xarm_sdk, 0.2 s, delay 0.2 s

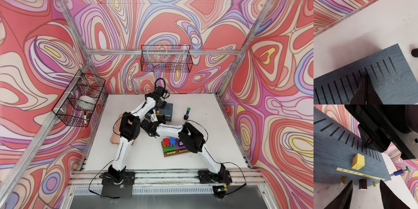R 402 23 93, 87 -41 -27, -17 -77 61, 52. L 503 16 118, 46 -25 -85, -52 -86 -2, 0. Camera -121 64 886, 64 -1 -77, -1 -100 0
right.set_servo_cartesian([402.0, 22.6, 93.2, 114.0, -47.8, 46.6])
right.set_gripper_position(489)
left.set_servo_cartesian([503.5, 16.1, 118.0, -178.5, -31.5, -31.8])
left.set_gripper_position(0)

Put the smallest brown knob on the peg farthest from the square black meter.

right.set_servo_cartesian([400.1, 13.7, 65.4, 113.3, -42.6, 48.5])
right.set_gripper_position(490)
left.set_servo_cartesian([494.4, 22.5, 90.2, -179.0, -26.9, -31.1])
